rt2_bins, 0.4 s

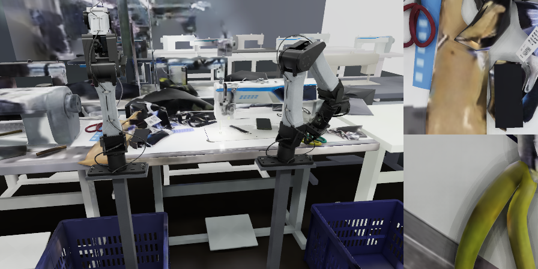R 146 -468 22, 34 18 -92, 60 -79 7, 36. L 270 346 303, 46 -3 -89, -2 -100 3, 92. Camera -914 86 510, 92 -8 -38, -9 -100 -1

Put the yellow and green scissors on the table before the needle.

0 126 132 120 139 133 127 156 128 128 128 128 128 128 0
